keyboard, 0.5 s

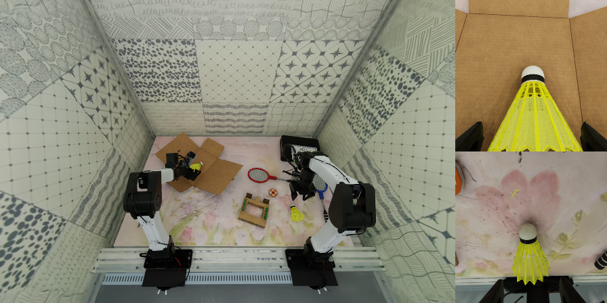R 349 763 331, -1 96 -30, 100 0 -2, 51. L -199 827 543, 45 69 57, 81 -4 -58, 86. Camera 859, 0 77 63, 100 0 0

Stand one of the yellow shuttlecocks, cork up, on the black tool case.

R> w1 x1 L> x1
